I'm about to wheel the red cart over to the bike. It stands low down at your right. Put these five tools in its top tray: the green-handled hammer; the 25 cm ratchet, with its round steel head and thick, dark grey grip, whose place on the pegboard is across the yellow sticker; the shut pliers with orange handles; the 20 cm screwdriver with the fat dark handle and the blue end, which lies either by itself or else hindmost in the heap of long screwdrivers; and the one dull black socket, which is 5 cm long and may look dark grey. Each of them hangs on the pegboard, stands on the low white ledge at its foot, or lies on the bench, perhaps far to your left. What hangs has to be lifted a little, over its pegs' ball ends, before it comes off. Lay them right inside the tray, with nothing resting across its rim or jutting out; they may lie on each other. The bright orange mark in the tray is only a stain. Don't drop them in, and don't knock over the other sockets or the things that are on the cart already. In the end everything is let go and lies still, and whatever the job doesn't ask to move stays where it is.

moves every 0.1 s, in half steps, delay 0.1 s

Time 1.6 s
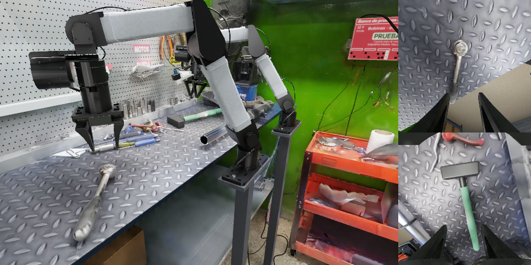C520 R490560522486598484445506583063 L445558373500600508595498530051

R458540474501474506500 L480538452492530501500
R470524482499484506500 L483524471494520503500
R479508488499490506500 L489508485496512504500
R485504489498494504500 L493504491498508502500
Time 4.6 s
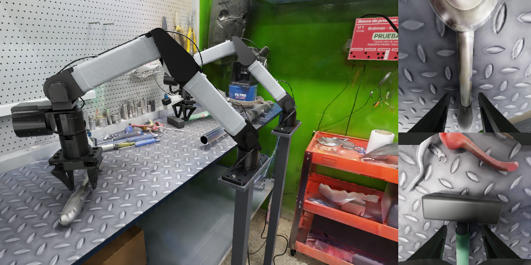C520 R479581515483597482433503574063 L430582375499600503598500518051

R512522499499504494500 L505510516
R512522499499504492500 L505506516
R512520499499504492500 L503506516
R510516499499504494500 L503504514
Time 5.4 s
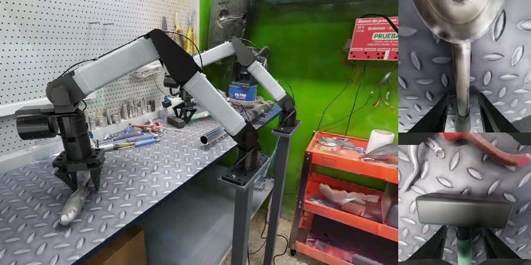C520 R480584514485597481435504576063 L430583377500600504598499519051

hold
R502502502500500500460 L500500500500500500460
R502500502500500500460 L500500500500500500460
R500498502500500500469 L500500500500500500472
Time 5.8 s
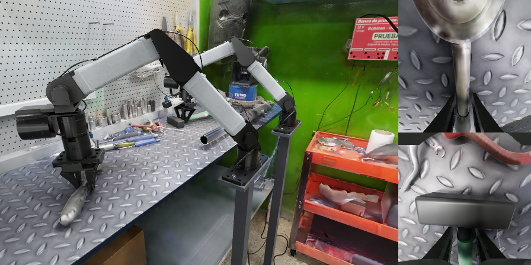C520 R480585514486597482435505576026 L430583377500600503598499519016

R500498500500500500483 L502500500502500500485
R498496500500500500484 L502500500502500500485
R498496500500500500484 L500500500500500500485
R496496500
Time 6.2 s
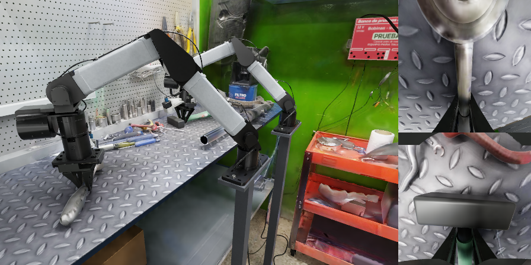C520 R480585514486597482435505576026 L430583377500600503598499519017

R496496500
R496496500
R496496500
R494490501500500504490 L500492500
R492482501 L498484500500500502490
R486460501501500510490 L494460499499500506490
R480440502501500514490 L490436497499500508490
R476408502502500518490 L491404509499502508490
R472376504502500522490 L475372516495504516490
R481352514502506524490 L472362547494508521490
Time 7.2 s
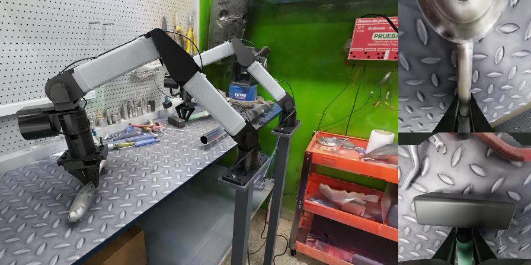C520 R483583514491598481435509576026 L434578379508600506598491518017

R486334521503510530490 L483362580494510519490
R519332536502522526490 L504368618495512512490
R554328550500530522490 L512368637493512515490
R588328565502542520490 L520376645493510517490
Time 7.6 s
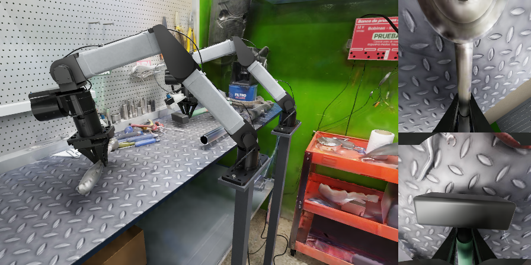C520 R489577516496598481440513579026 L437570397516599504598484509017

R613338573502548518490 L535388648493508515490
R630360565503552514490 L552406644495508510490
R637380554503550512490 L562422641495506508490
R640398544503550510490 L568430641495506508490
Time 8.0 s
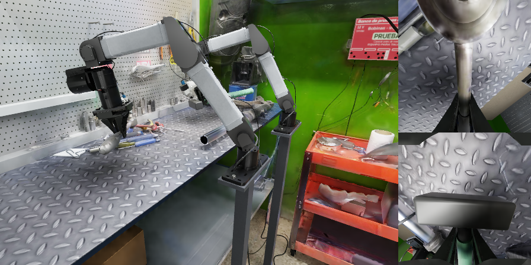C520 R511564527497598482464515592026 L444562423519598499598481499017

R642406542503550510490 L572430640497506510490
R642416542507552509490 L576432640499506512490
R644424540509552509490 L580436638501504514490
R646436538511554507490 L586440637505504514490
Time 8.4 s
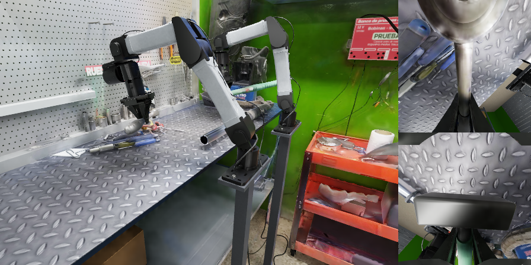C520 R536557534499598482491518598026 L457560448520598492597479490017

R650446535510556505490 L590444637507504513490
R651458533514560503490 L594444634511504515490
R651466531516560501490 L594446636513504517490
R651474525516562497490 L594448636518504519490
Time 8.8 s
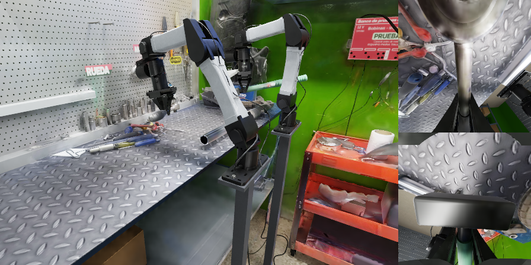C520 R562553539498599484526516595026 L474559471518598488596480481017

R653480523518564494490 L590450641522504520490
R650484517517566492490 L591456643524502520490
R648486511517564489490 L595466642524502518490
R643488502517562487490 L598478638523502516490
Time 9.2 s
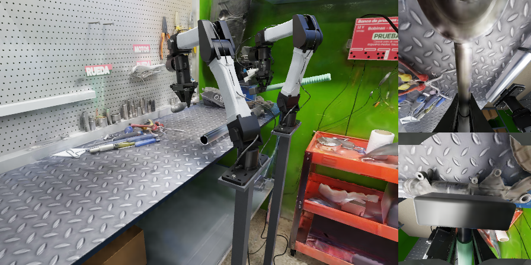C520 R588553543498599487564511576026 L492558493509599492595489472017

R638492496515560485490 L600482632525502514490
R636492490515558483490 L586492615525502514490
R634494489512558481490 L571500600525500514490
R633496487514558479490 L540520569521496510490
